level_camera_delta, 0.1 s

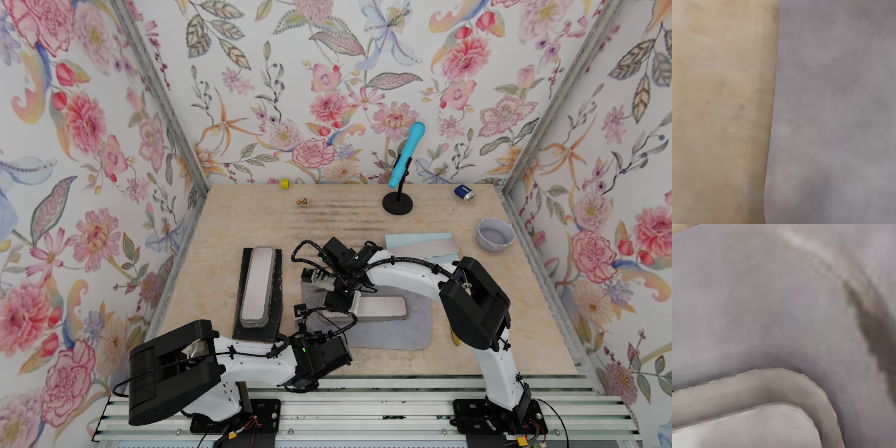R -12 825 408, -32 94 10, 24 -2 97, 64. L -82 847 307, -8 73 68, 98 -5 17, 38. Camera 863, 0 77 64, 100 1 0

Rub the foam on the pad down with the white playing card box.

R538501500501501497489 L490506495497500505499
